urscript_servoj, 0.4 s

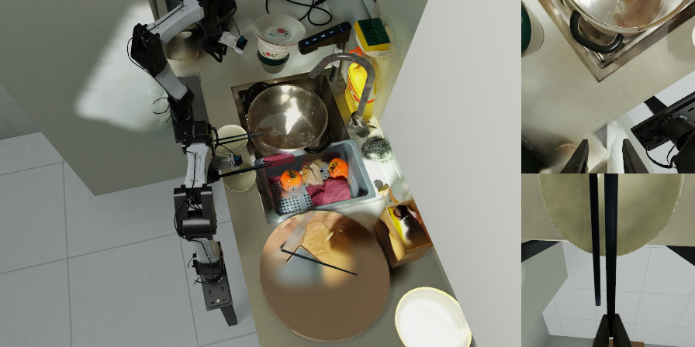R joints 80 92 69 -62 0 78, 51 -18 106, 0 8 -100, 3 -100 -8, 6. L joints 34 73 73 -86 9 68, 184 400 196, 13 -10 -99, -58 -81 1, 33. Camera 80 -708 1440, 9 44 -89, 97 -23 -1
servoj([1.3958, 1.6102, 1.2014, -1.0857, -0.0077, 1.3576]) # right
rq_move(239) # right
servoj([0.5858, 1.2770, 1.2694, -1.5049, 0.1580, 1.1946]) # left
rq_move(167) # left

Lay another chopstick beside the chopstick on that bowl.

servoj([1.4073, 1.6944, 1.1606, -1.0344, -0.0065, 1.3930]) # right
rq_move(255) # right
rq_move(164) # left
